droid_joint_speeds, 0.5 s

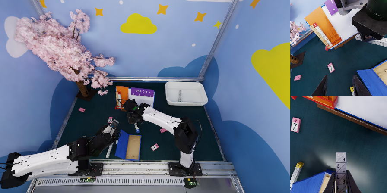R joints 52 105 88 -51 8 35, 283 15 131, 33 19 -92, 26 -96 -11, 16. L joints -71 45 36 -33 -47 -5, 192 138 200, 87 -23 -45, -43 -80 -43, 42. Camera -135 -51 894, 63 -1 -78, 0 -100 1

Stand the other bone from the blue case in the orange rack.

[-0.01, 0.12, 0.13, -0.35, -0.14, -0.78, 1.00, -0.75, 0.91, 0.07, 0.70, -0.58, 0.48, 0.56]
